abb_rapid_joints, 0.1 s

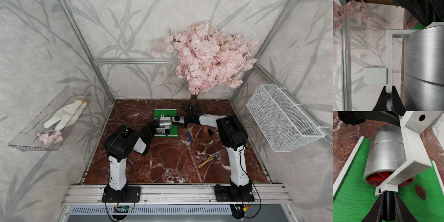R joints 21 131 85 -4 -50 -65, 441 2 56, 11 86 -50, 94 7 33, 16. L joints -23 118 35 79 -2 87, 434 117 114, 93 -37 -7, -8 -2 -100, 8. Camera -54 58 797, 64 0 -77, -1 -100 0
T_ROB_R: MoveAbsJ [20.8,131.0,84.6,-4.3,-49.9,-65.2], vmax, fine, tool0;
T_ROB_R: g_MoveTo 15.6;
T_ROB_L: MoveAbsJ [-23.3,118.3,34.6,78.9,-2.4,86.9], vmax, fine, tool0;
T_ROB_L: g_MoveTo 7.7;

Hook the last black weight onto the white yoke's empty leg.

T_ROB_R: g_MoveTo 0.0;
T_ROB_L: MoveAbsJ [-23.3,118.1,34.6,78.5,-2.4,86.9], vmax, fine, tool0;
T_ROB_L: g_MoveTo 0.0;
